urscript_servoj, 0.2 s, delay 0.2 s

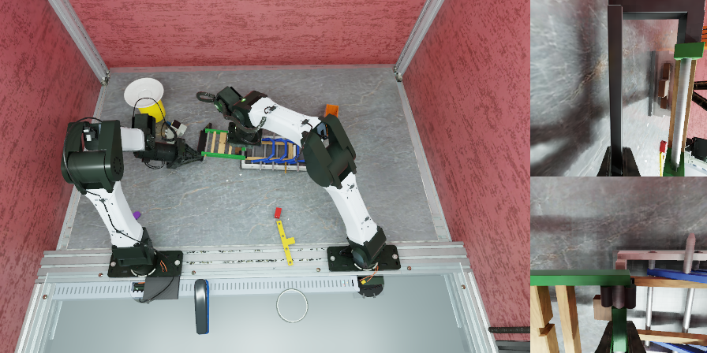R joints 45 129 110 -58 5 49, 361 30 62, 20 9 -97, -8 -99 -11, 12. L joints 2 110 52 -18 55 -8, 339 182 29, 17 -81 -56, -4 -58 82, 8. Camera -195 -17 917, 46 -2 -89, -3 -100 0
servoj([0.7789, 2.2560, 1.9196, -1.0066, 0.0856, 0.8596]) # right
rq_move(225) # right
servoj([0.0428, 1.9189, 0.9104, -0.3119, 0.9609, -0.1314]) # left
rq_move(235) # left

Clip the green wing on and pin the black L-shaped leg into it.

servoj([0.7789, 2.2560, 1.9196, -1.0065, 0.0856, 0.8618]) # right
rq_move(255) # right
servoj([0.0645, 1.9885, 0.8820, -0.2053, 1.0853, -0.1468]) # left
rq_move(255) # left
